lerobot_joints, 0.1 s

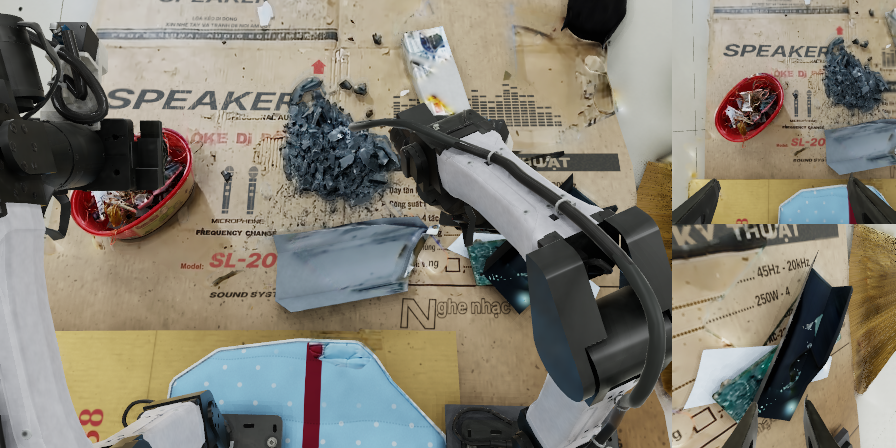R joints 25 105 72 -68 34 42, 298 -183 98, 8 -57 -82, -26 -81 53, 30. L joints 13 77 98 -83 7 12, 279 267 335, 49 1 -87, 0 -100 -1, 92. Camera 3 2 854, 35 6 -93, 2 -100 -5
{"right_j1.pos": 25.0, "right_j2.pos": 105.4, "right_j3.pos": 71.9, "right_j4.pos": -68.2, "right_j5.pos": 33.8, "right_j6.pos": 42.3, "right_grip.pos": 32, "left_j1.pos": 13.3, "left_j2.pos": 76.9, "left_j3.pos": 97.9, "left_j4.pos": -82.5, "left_j5.pos": 6.6, "left_j6.pos": 12.2, "left_grip.pos": 100}

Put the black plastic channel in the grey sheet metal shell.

{"right_j1.pos": 15.7, "right_j2.pos": 115.1, "right_j3.pos": 86.2, "right_j4.pos": -76.8, "right_j5.pos": 27.5, "right_j6.pos": 55.8, "right_grip.pos": 33, "left_j1.pos": 13.3, "left_j2.pos": 76.9, "left_j3.pos": 97.9, "left_j4.pos": -82.5, "left_j5.pos": 6.6, "left_j6.pos": 12.2, "left_grip.pos": 100}
